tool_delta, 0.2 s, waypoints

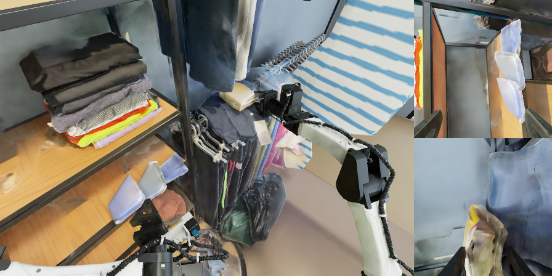R 216 507 680, -45 25 86, 12 97 -22, 49. L -146 534 192, -23 29 93, 19 95 -25, 94. Camera 727, 0 75 66, 100 0 0

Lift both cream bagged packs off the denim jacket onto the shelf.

R504499490497500500499 L500500500500500500501
